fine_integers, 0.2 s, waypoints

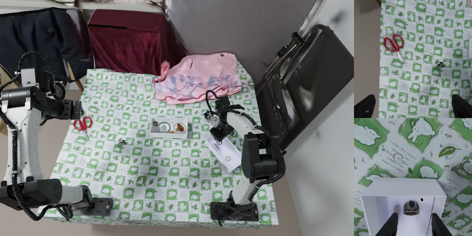R 330 -264 61, 10 -2 -99, 63 -77 9, 42. L 279 355 297, 45 -1 -89, 2 -100 2, 94. Camera -148 -49 932, 55 0 -83, 3 -100 3
33032,-26441,6099,29012,10334,1396,4169,27861,35494,29712,30400,315,7217,9400

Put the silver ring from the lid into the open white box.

32020,-26751,4164,28791,10614,1008,4069,27860,35494,29713,30400,315,7217,9400
